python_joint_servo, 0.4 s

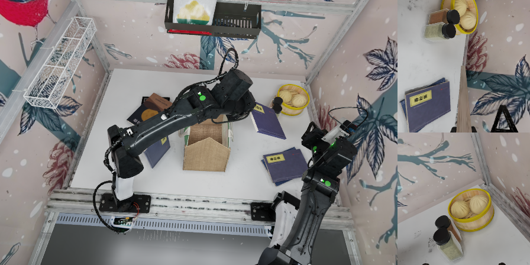R joints -29 30 34 -18 -15 16, 251 -397 266, 94 -23 -24, -30 -89 -34, 50. L joints -60 108 119 -46 -3 -78, 286 -144 329, 46 -66 -59, 13 -61 78, 8. Camera -147 23 889, 49 0 -87, 5 -100 3
right.servo_j([-0.513, 0.515, 0.592, -0.311, -0.265, 0.286])
right.gripper.move(0.050)
left.servo_j([-1.048, 1.890, 2.081, -0.807, -0.056, -1.358])
left.gripper.move(0.008)

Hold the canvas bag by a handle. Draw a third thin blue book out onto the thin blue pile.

right.servo_j([-0.583, 0.520, 0.641, -0.124, -0.039, 0.053])
left.servo_j([-1.281, 2.102, 1.916, -0.324, -0.472, -1.569])
left.gripper.move(0.000)
